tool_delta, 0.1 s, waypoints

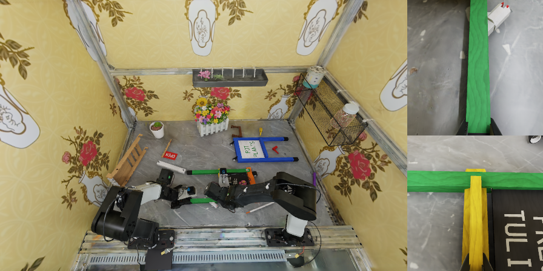R 86 859 382, -1 71 70, 100 -1 2, 10. L -85 870 306, 69 72 1, 4 -2 -100, 20. Camera 889, -1 76 65, 100 1 0

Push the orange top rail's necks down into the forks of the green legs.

R483518502493495490490 L496484495508496499481
